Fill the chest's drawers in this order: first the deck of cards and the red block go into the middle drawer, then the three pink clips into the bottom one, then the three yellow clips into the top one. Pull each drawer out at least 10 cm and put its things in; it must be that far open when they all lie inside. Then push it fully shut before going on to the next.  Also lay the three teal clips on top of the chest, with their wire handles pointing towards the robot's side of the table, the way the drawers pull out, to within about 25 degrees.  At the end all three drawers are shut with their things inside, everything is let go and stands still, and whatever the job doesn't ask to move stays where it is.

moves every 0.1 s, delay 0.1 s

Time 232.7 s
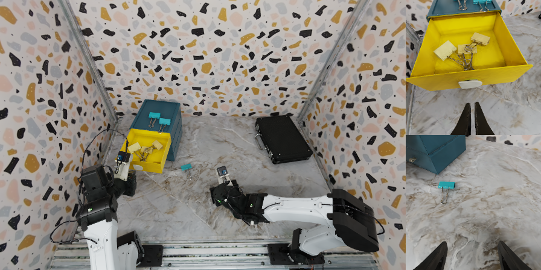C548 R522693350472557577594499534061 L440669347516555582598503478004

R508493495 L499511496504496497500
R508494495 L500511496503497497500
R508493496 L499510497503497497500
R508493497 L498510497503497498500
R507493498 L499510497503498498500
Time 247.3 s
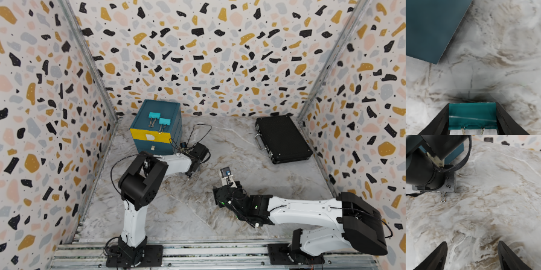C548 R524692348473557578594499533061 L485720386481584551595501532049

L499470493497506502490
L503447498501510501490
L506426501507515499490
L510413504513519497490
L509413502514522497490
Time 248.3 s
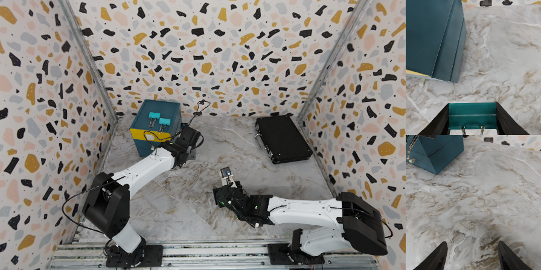C548 R524692348473557578594499533061 L485676385501572569600503495049

L493424508514525495490
L477434514513521495490
L468455517509515496490
L471470515507512497490
L477479513505511497490
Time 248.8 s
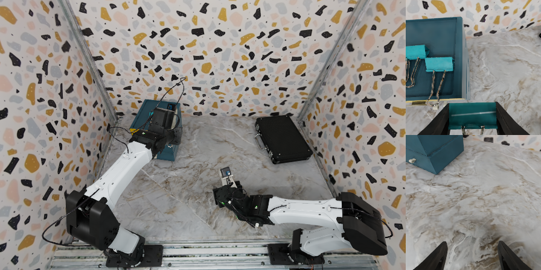C548 R524692348473557578594499533061 L471658392512565575598503481049

L490481508505511496490
L487480511505509496490
L484482514505508496490
L476483518505507496490
L483485515505506497490
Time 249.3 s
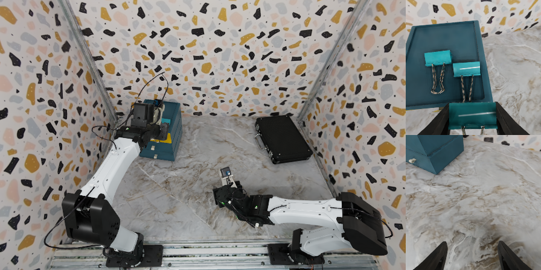C548 R524692348473557578594499533061 L458657396514564575598503479049

L484486515505507497490
L482484516505506497490
L477483519505506496490
L480483516505504496490
L483483516506505497490
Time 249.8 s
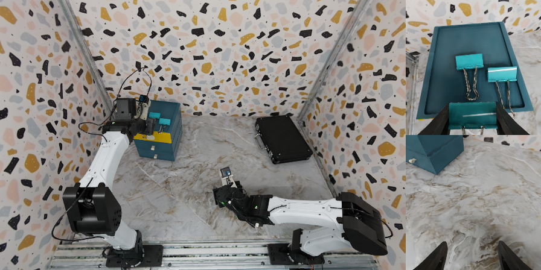C548 R524692348473557578594499533061 L443657402513565575598502481049

L487483515506505497490
L487482516507505497490
L488482514507504497490
L494485513506504497490
L499487514506505497490
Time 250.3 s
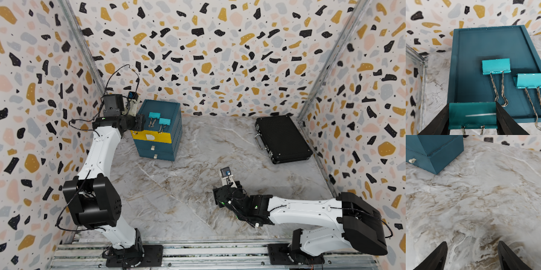C548 R524692348473557578594499533061 L435657406512564576598502483049

L502488513506505497490
L502489512506505497490
L503486512507504497490
L505486512507504498490
L507486512507504498490
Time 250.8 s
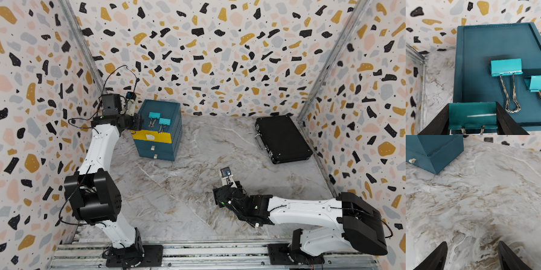C548 R524692348473557578594499533061 L433660408512566574598501482049

L508487512507505498490
L508485511508504498490
L508483510508504498490
L508481510508504498490
L507482509508504497490
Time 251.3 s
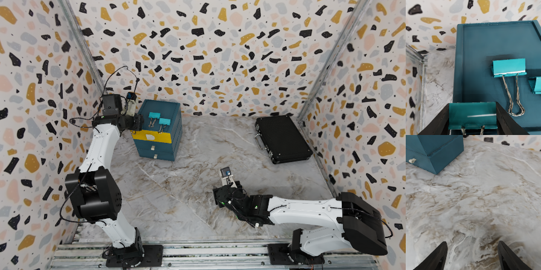C548 R524692348473557578594499533061 L433661409512566574598501482049

L507482509508504497490
L508482509508504497490
L508483508507504497490
L508483508507504497490
L508483508507504497490
L508483508507504497490
L508483508507504497490
L508483508507504497490
L507484508507504498490
L505487506505503499490
L503493503503502499490
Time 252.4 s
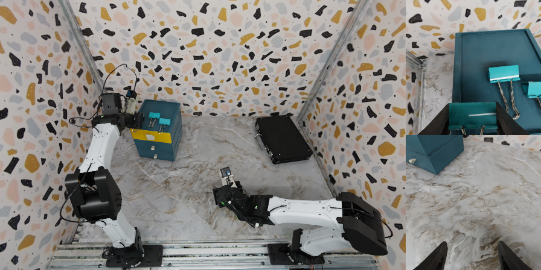C548 R524692348473557578594499533061 L434658411516562577598501480049

L502496502
L502498501
L501499501
L501499501
L501499501
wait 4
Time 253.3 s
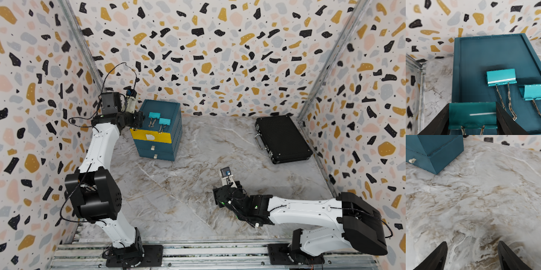C548 R524692348473557578594499533061 L434657411517561577598500479049

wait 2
L500502502498499501490
L499504504497498501490
L500510508496498501490
L501517510496497501490
L503521509495497501490
L503521508496497501490
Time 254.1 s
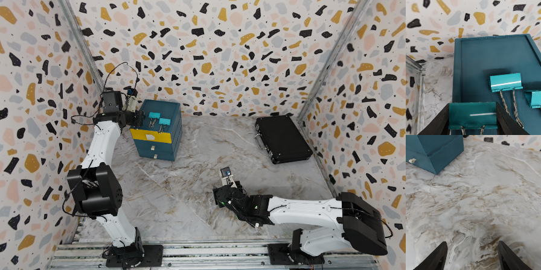C548 R524692348473557578594499533061 L435660415516563576598500479049

L501517506497497501490
L500514504498497500490
L500512501498498500514
L500511500497498500513
L500511498497498500512
